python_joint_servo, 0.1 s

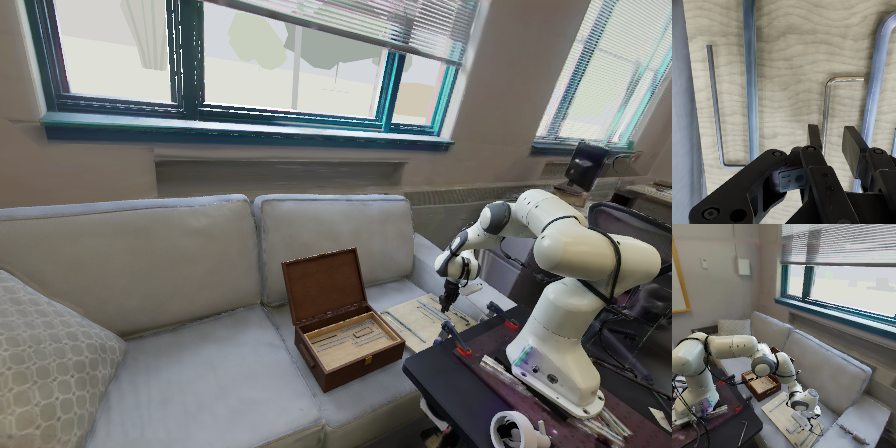R joints -33 85 -4 -72 5 153 -42, 482 -354 39, -9 5 -99, -5 100 5, 20. Camera -196 864 991, 73 -53 -43, -52 -84 16
arm.servo_j([-0.569, 1.489, -0.062, -1.264, 0.092, 2.674, -0.728])
arm.gripper.move(0.020)

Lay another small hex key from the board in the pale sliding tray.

arm.servo_j([-0.571, 1.527, -0.061, -1.215, 0.080, 2.665, -0.752])
arm.gripper.move(0.019)
